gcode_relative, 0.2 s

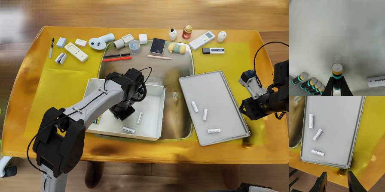R 288 -346 165, 28 10 -95, 33 -94 -1, 36. L 345 108 33, 4 18 -98, -77 -62 -14, 13. Camera 36 21 818, 44 -3 -90, -6 -100 0

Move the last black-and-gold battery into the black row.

T1 G91 G1 X0.0 Y0.0 Z0.0 A0.0 B0.0 C0.0 S35.8
T2 G91 G1 X12.6 Y9.8 Z2.2 A0.3 B0.3 C-8.2 S0.0
